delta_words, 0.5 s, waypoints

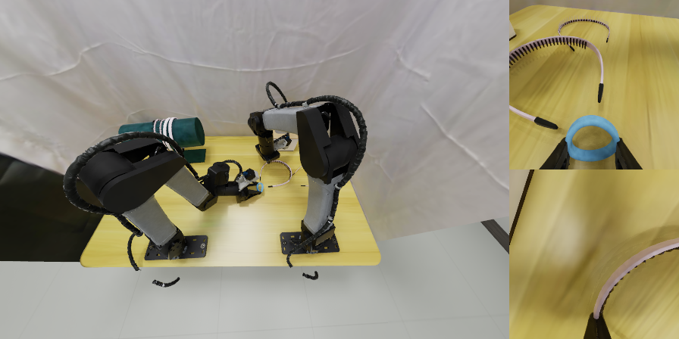R 72 533 401, 17 98 6, 48 -3 -88, 2. L 17 542 265, 89 40 21, 23 -2 -97, 40. Camera 569, 1 83 55, 100 -1 0

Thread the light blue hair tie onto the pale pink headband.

R right 0 tipaway 0 close 2 L up 1 near 5 tipaway 1 cw 1 tipright 1 close 40
